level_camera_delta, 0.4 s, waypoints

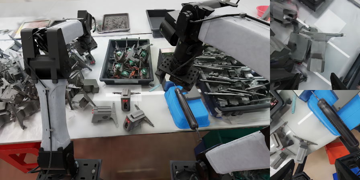R 125 368 315, -4 99 10, 83 9 -56, 73. L -281 460 657, -30 81 50, 77 -10 63, 56. Camera 569, -1 78 63, 100 1 0

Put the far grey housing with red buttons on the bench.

R632457493513475482513 L495535518503501499499
